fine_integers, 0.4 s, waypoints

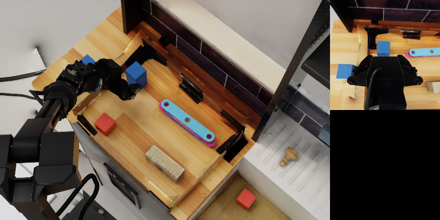R 281 159 72, 61 -7 -79, -5 -100 5, 52. Camera 28 -152 857, 30 25 -92, 64 -77 0
28089,15920,7223,29132,-570,10017,5232

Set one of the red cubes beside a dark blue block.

23535,15112,7363,31077,-460,3976,5328
